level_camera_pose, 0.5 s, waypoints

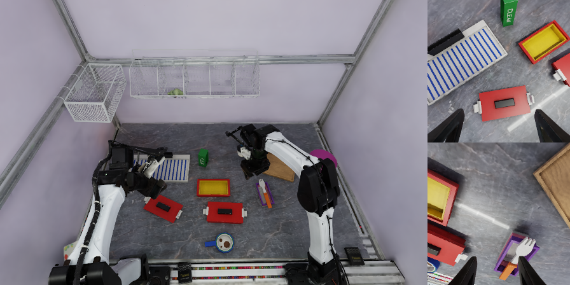R 169 795 478, -5 100 -6, 88 7 47, 46. L -208 707 398, 32 82 47, 83 1 -56, 82. Camera 894, 1 77 64, 100 -1 0
R542699369495600494588507547046 L448677350532582547583501444082

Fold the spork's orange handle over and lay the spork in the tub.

R555700370501600490599500515046 L448677350532582548583500444082
